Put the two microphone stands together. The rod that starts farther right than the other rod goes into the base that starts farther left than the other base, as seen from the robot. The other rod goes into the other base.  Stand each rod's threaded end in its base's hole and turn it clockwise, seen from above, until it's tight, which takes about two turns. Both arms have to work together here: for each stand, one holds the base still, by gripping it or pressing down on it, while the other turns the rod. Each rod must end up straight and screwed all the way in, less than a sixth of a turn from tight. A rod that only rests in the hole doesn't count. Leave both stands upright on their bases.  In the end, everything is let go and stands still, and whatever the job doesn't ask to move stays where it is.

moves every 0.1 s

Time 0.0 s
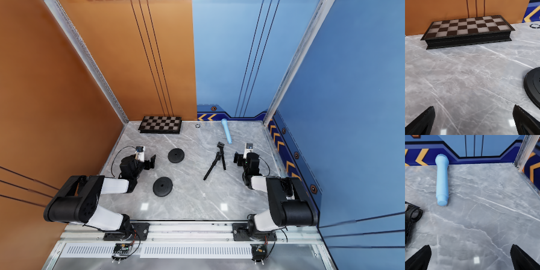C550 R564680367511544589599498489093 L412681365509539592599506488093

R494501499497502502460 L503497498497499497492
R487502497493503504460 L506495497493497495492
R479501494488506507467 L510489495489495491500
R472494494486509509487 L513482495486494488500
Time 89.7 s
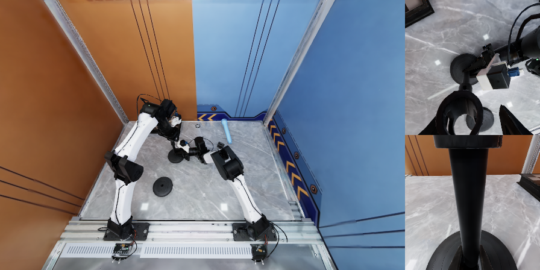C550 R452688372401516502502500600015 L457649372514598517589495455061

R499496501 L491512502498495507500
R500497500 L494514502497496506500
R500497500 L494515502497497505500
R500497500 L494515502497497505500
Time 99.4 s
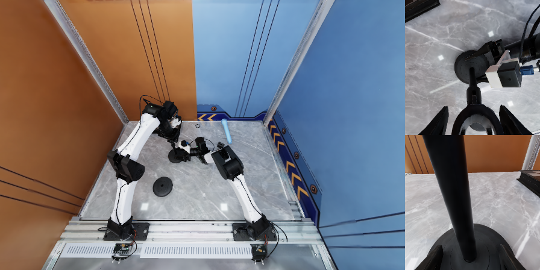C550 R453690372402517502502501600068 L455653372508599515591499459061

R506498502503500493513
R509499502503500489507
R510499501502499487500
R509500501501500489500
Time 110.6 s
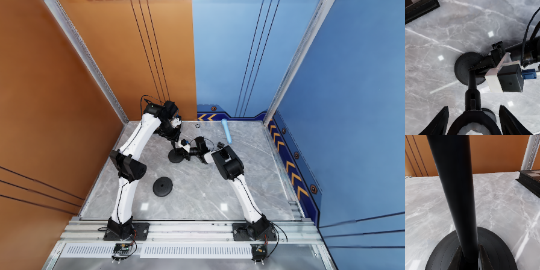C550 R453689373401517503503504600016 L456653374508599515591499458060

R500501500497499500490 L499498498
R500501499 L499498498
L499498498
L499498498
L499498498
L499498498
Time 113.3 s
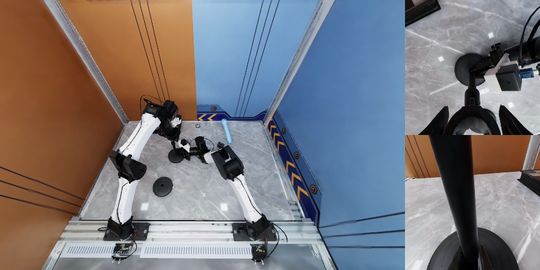C550 R453688372401516501502505600016 L456653374508598516591499458060

R500508498 L498501497
R500508498 L498501497
R500508498 L498501497
R500508498 L499501496
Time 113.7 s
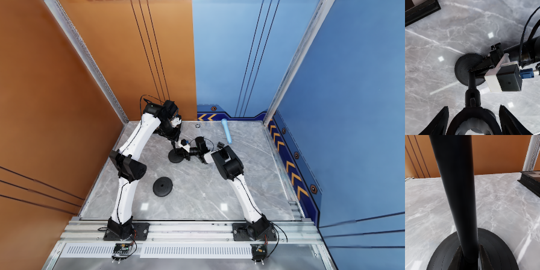C550 R453688372401516501502505600016 L456653374508598516591499458060

R500508498 L499501496
R500508498 L499501497
R500508498498501498490 L498501497
R501508498498501498490 L498501497
R501508498497501498490 L499501497
R501508498498501498490 L499501497
R501508498498501498490 L499500497
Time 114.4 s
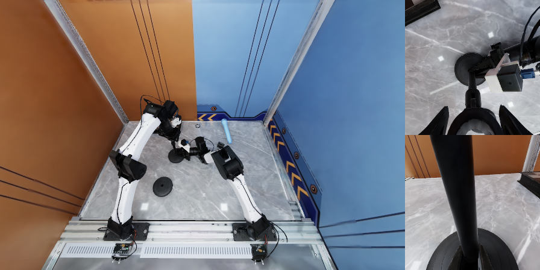C550 R453688372401515501502504600016 L456653374508598516591499458060

R501507497497500498490 L499500497
R501507497497500498490 L499500497
R501507497497500498490 L498500497
R500506497 L498500497
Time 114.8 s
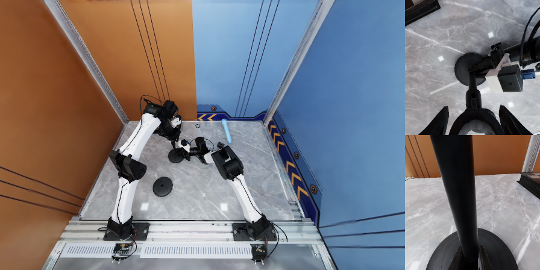C550 R453688372401515502502503600016 L456653374508598516591499458060

R501506497 L499500497
R501506496497500498490 L499500497
R501506496497500498490 L499500497
R501506496497500498490 L498500497
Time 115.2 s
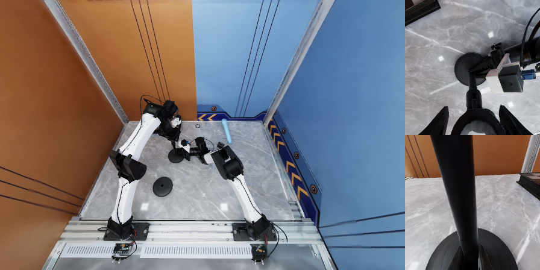C550 R453688372401515502503503600016 L456653374508598516591499458060

R501506495497499498490 L499500497
R501506495497499498490 L499500497
R501506495496499498490 L499500497
R501506495496500498490 L498500497
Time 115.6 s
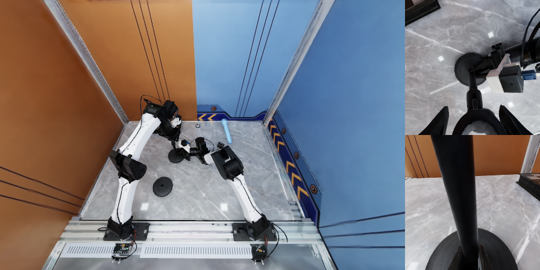C550 R453688372401514503503502600016 L456653374508598516591499458060

R502506495496500498490 L498500497
R502506495496500498490 L499501497
R501506495495499497490 L499500497
R501506495495499497490 L499500497
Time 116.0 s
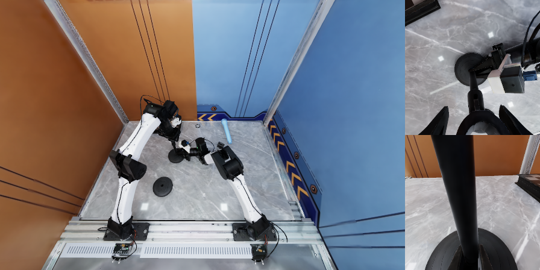C550 R453688372401514503504501600016 L456653374508598516591499458060

R501506495495499497490 L498500497
R501506495495499497490 L499500497
R501506495495499497490 L499500497
R501506495495499497490 L499500497
R501506495495499497490 L498500497
R501506495495499497490 L498500497
R501506495495499497490 L499500497
R501506495495499497490 L499501497
R501506495495499497490 L499500497
R501506495495499497490 L498500497
R500505496495499497490 L499500497
R500504496495499497490 L499500497
R499504497495499497490 L499501497
R499503498495499497490 L499500497
R498502498495499497490 L498501497
R498501498495499497490 L499501497
R498501498495499497490 L499501497
R498501498496499498490 L499502497
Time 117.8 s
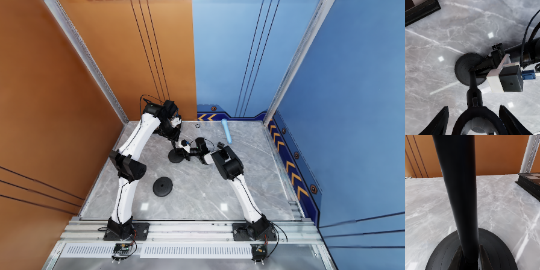C550 R453688372401515503504502600016 L456652374508598516591499458060

R498501498496499498490 L498502497
R498501498496499498490 L498502497
R498500498496499498490 L499502497
R498501498496499498490 L499502497
R498501498496499498490 L499502497
R498501498496499498490 L498502497
R498500498496499498490 L499502497
R499500498496499498490 L499502497
R498501498496499498490 L499501498
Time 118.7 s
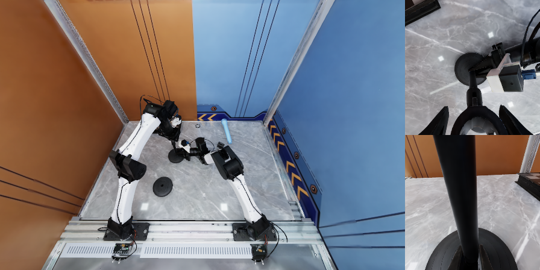C550 R453688372401515503504502600016 L456653374508598516591499458060

R498501498496499498490 L499501498
R498501498496499498490 L499501498
R498501498496499498490 L499501498
R498501498496499498490 L499501498
R498499498496499498490 L499501498
R498498498496499498490 L499501498
R498497498496499498490 L499501498
R498495498496499498490 L499501497
R498495498497499498490 L499501497
R499495498497499498490 L499502497
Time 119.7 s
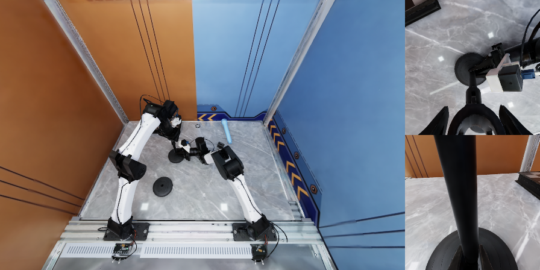C550 R453688372401515503504503600016 L456652374508598516591499458060

R498495498497499499490 L499502497
R498495498498499499490 L499502497
R498495498 L499502497
R498495498 L498502497
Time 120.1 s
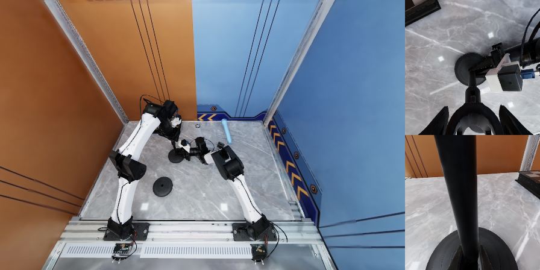C550 R453689372401516503504504600016 L456653374508598516591499458060

R498495498 L498502497
R498495498 L499501498
R498495498 L500498499
R498495498 L500497499
R498495498 L499497499
R498495498 L499497499
R498495498 L500497499
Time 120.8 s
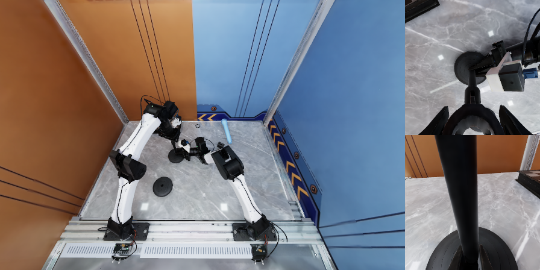C550 R453689372401516503504504600016 L456653373508599515591499458060

R498493498 L500497499
R498491498 L499499499
R498491498 L498502497
R498490498 L499502497
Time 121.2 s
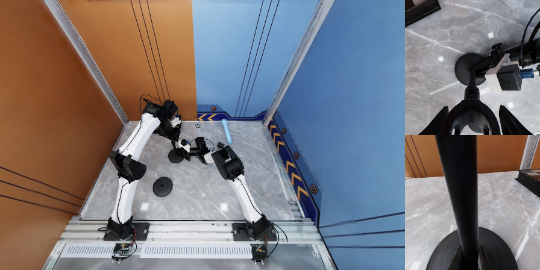C550 R453689372401517504505505600016 L456652374508598516591499458060

R498490497 L499502497
R498490497 L499502497
R498490497 L498502497
R498490497 L499502497
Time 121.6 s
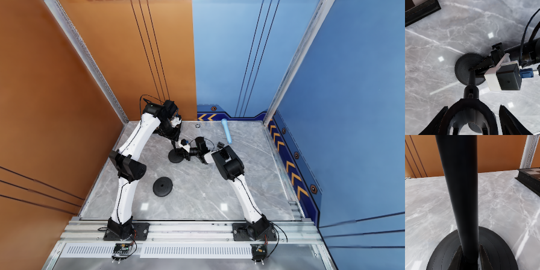C550 R453689372402518504505506600016 L456652374508598516591499458060

R498490497 L499502497
R498490498 L499502497
R498492498501498502490 L498502497
R498492498502498502490 L499502497
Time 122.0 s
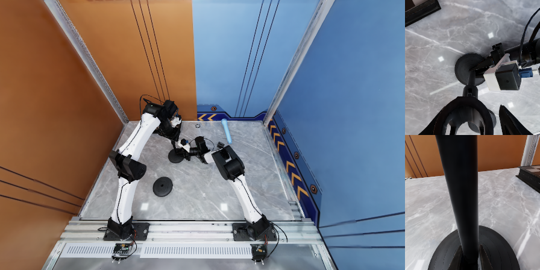C550 R453689372402519503505508600016 L456652374508598516591499458060

R498492499502498502490 L499502497
R498492499502498502490 L499502497
R498492500502499502490 L498502497
R498492501502499502490 L498502497
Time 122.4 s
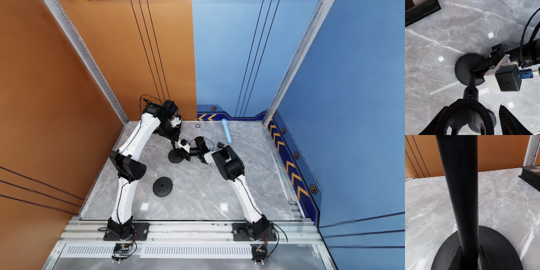C550 R453689371402518501503509600016 L456652374508598516591499458060

R499493502503500502490 L499502497
R499493503503500501490 L499502497
R499493504503501501490 L499502497
R500493504503501501490 L499502497
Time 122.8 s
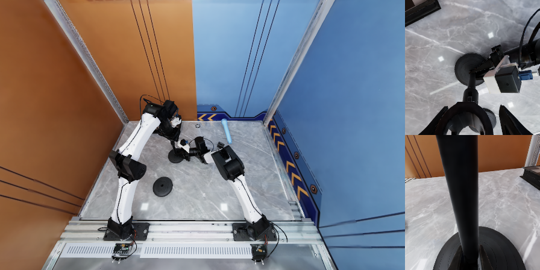C550 R453688371402518500502509600016 L456652374508598516591499458060

R500494504503501501490 L499502497
R500494504503501501490 L499501498
R500494504 L499500498
R500494504 L499500498
R500494504 L499500498
R500494504 L499500498
R500494504
R500494504
R500494504
R500495504
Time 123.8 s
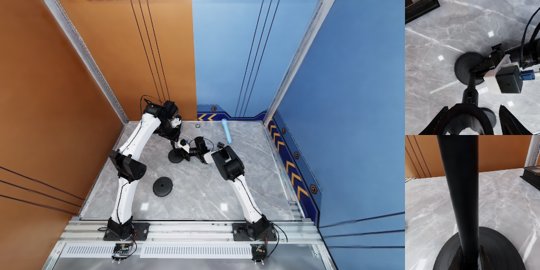C550 R453688371402518501502509600015 L456653373508599515591499458060

R500494503
R500495503
R500496502
R500496502
R501496502
R501497501
R501497501
R501497501
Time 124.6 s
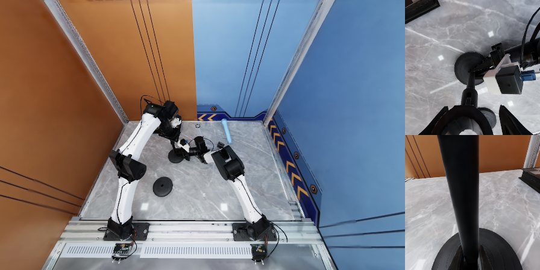C550 R452688371402518501503507600015 L456653373508599515591499458060

R501497501
hold
hold
hold
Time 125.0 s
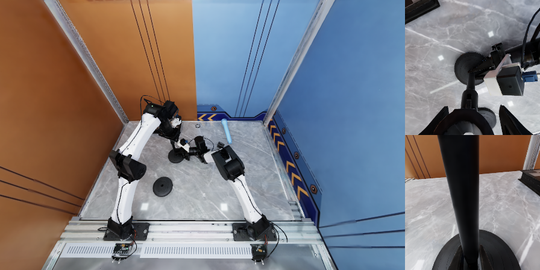C550 R452687371402517501503507600015 L456653373508599515591499458060

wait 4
R500502500
R501503501
R501504501
R501504501
R501505501
R501506500
R501506500
R501506500
R501506500
R501507500
R501507500
R501507500
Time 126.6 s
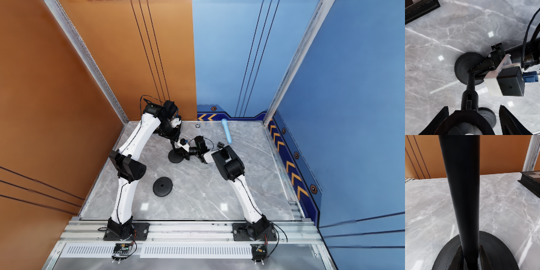C550 R452686371401517501502506600015 L456653373508598515591499458060

R501507500
R501508500
R501508500
R502508500
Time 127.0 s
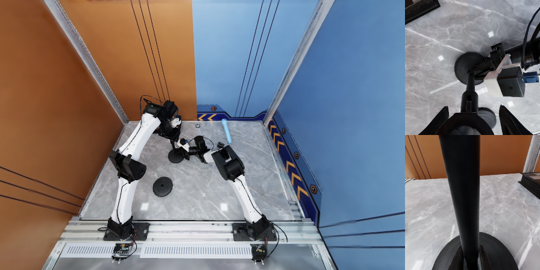C550 R452686371401517501502505600015 L456653373508598515591499458060

R502508500
R502506500
R501503500
hold
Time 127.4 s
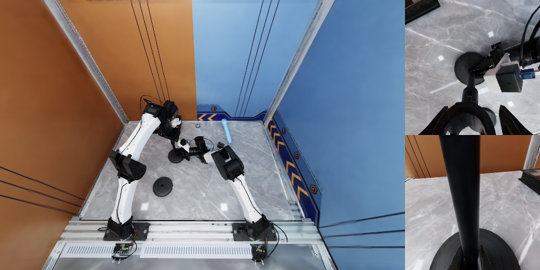C550 R453688372401517501502506600015 L456653373508598515591499458060

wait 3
R500501500
R501502500
R501502500
R501502501
R501503501
R502503501
R501502501
R501502501
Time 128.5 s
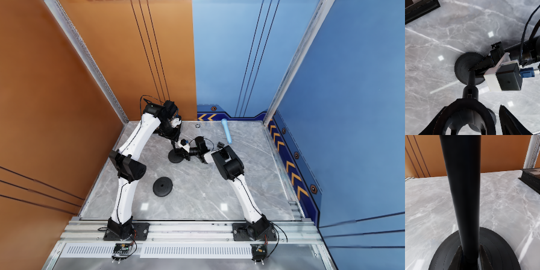C550 R453688372402517501502507600015 L456653373508598515591499458060

R501502501
R501502501
R501502501
R500502501
R500502500
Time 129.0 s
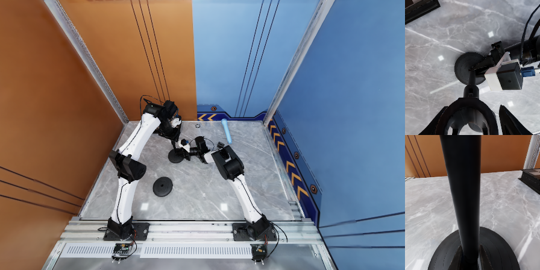C550 R453689372401517501502506600015 L456653373508598515591499458060

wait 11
R500502500
R500503500
R500503500
R500504500
R500504500
R500505499
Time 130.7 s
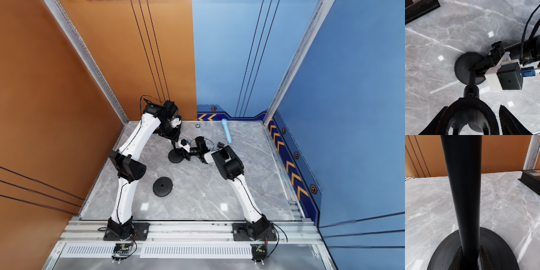C550 R453689372401517501502505600015 L456653373508598515591499458061

R500505499
R500505499
R500505499
R500505499
R500505499
R500505499
R500505499
R500504499
R500504499
R500504499
R500504499
R500504499
R500504499
R500504499
R500504499
R500503499
R499503498
R499503498
R499503498
R500503499
R500504499
R500504498
R499504498
R500504498
R500504498
R500504498
R500504498
R500504498
R500504498
R500504498
R500504499
R500504499
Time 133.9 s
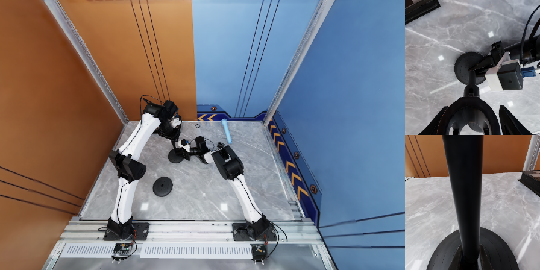C550 R453688372401516501502505600015 L456653373508598515591499458061

R500504498
R500504499
R500503499
R500503499
R500503499
R500502499
R500502499
R500502499
R500502499
R500502499
R500502499
R500502499
R500501499
R499501499
R499500498
R499499499
hold
R499499499
R499499499
R499498499
R499498499
R499499499
R499499498
R499498499
R499499499
R499499499
R499498499
R499498499
R499499499
R499498499
R499498499
R499498498
R499497499
R499497498
R499496498
R499497498
R499497498
R499496498
R499496498
R499496498
R499497498
R499496498
R499496498
R499496498
R499496498
R499496498
R499496498
R499496498
R499496498
R499496498
R499495498
R499495498
R499495498
R499495498
R499495498
R499495498
R499495498
R499495498
R499495498
R499495498
R499495498
R499495498
R499495498
R499495498
R499495498
R499495498
R499495498
R499495498
R499495498
R499493498
R499492498
R499491498
R499491498
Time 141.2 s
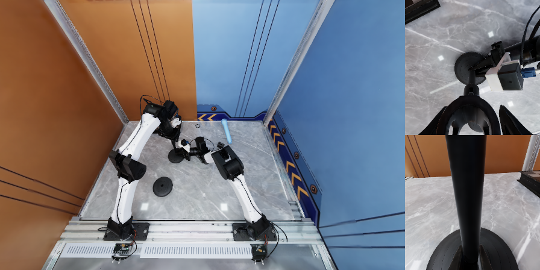C550 R453689372401516502502504600015 L456653373508598515591499458061

R499491498
R499491498
R499491498
R499491498
R499491498
R499491498
R499491498
R499491498
R499491498
R499491498
R499491498
R499491498
R499491498
R499491498
R499491498
R499489498
R499488498
R499487498
R499485498
R499485498
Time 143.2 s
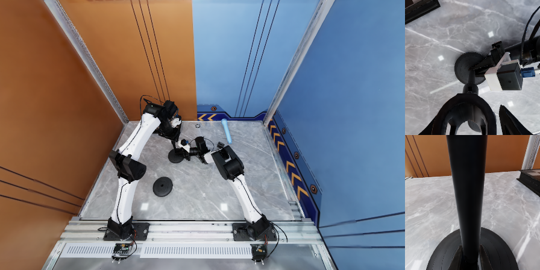C550 R453689372401517502503505600015 L456653373508598515591499458061

R499485498
R499485498
R499485498
R499485498
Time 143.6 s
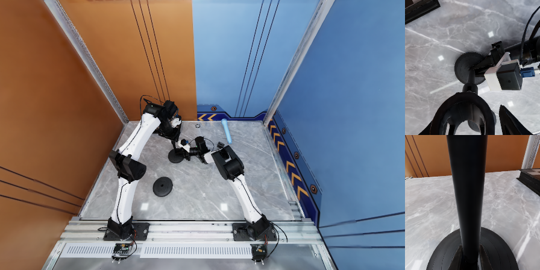C550 R453689372402517502503506600015 L456653373508598515591499458061

R499485498
R499485498
R499487498
R498487499502498502490
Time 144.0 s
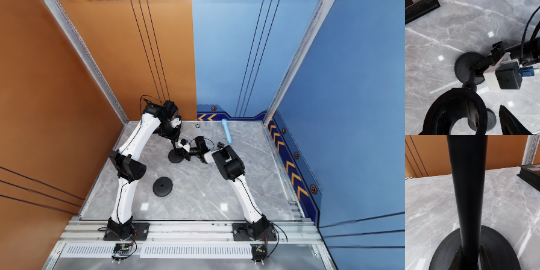C550 R453689372402520502504509599015 L456653373508598515591499458061

R498487500503498503490
R498487500503498503490
R498487500504498503490
R498487500504498503490
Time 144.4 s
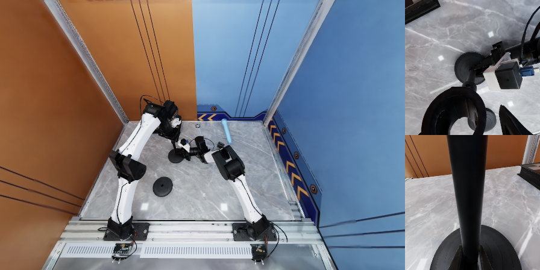C550 R453689372402520502504510599015 L456653373508598515591499458061

R498488500504499503490
R498488501504499503490
R498488502504500503490
R498489503505500503490
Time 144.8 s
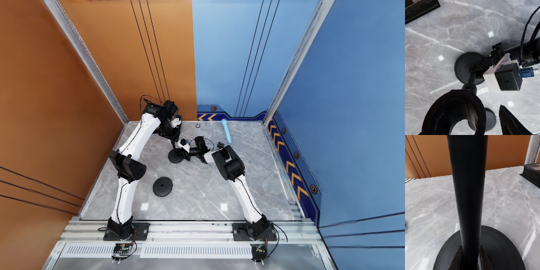C550 R453688371402519500503511599015 L456653373508598515591499458061

R499489504505500502490
R500490504505501502490
R500490505504501502490
R500491505504501502490
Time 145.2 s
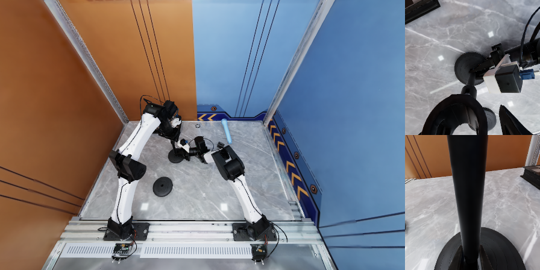C550 R453688371402518500502510600015 L456653373508598515591499458061

R501492505503501501490
R501493504
R501495504
R500498503
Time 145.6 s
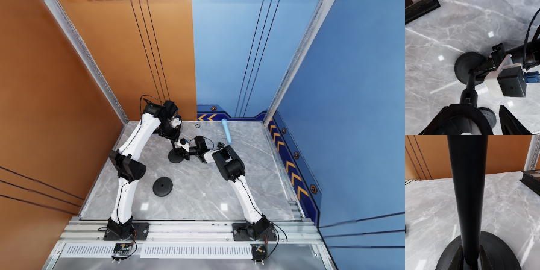C550 R452686371402517501502508600015 L456653373508598515591499458061

R500501502
R500501502
R500501502
R500501502
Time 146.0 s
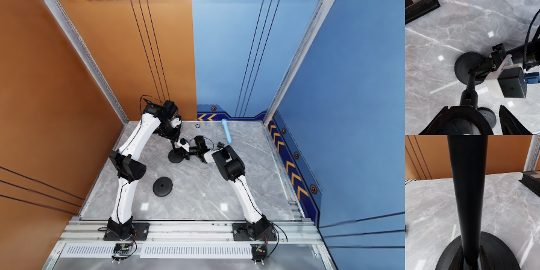C550 R452685371402517501502507600015 L456653373508598515591499458061

R500502501
R500502501
R500502500
R500502500
R500502500
R500502500
R500504500502500500490
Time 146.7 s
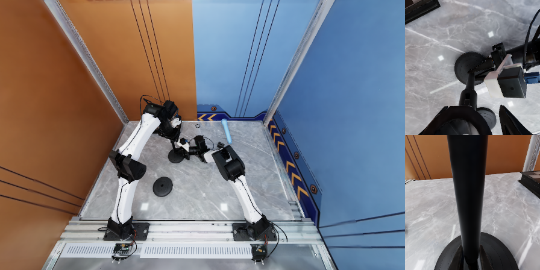C550 R452685371402517501502507600015 L456653373508598515591499458061

R501505501505500500490
R502507501504500500490
R502508501503500500490
R501509501
